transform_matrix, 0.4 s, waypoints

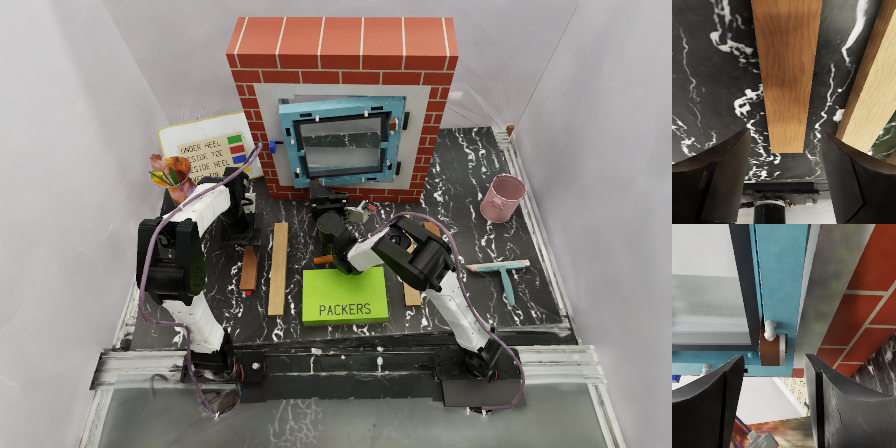R 448 78 120, 100 4 -1, -1 -6 -100, 50. L 289 273 58, 1 -1 -100, 1 -100 1, 56. Camera -179 -1 964, 52 3 -85, -1 -100 -4
right matrix: 0.039 -0.007 0.999 0.448 -0.997 -0.061 0.038 0.078 0.060 -0.998 -0.010 0.120; gripper: 0.050
left matrix: 1.000 0.012 0.015 0.289 0.012 -1.000 -0.013 0.273 0.014 0.014 -1.000 0.058; gripper: 0.056

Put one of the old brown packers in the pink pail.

right matrix: 0.037 0.006 0.999 0.454 -0.998 -0.048 0.038 0.077 0.048 -0.999 0.004 0.124
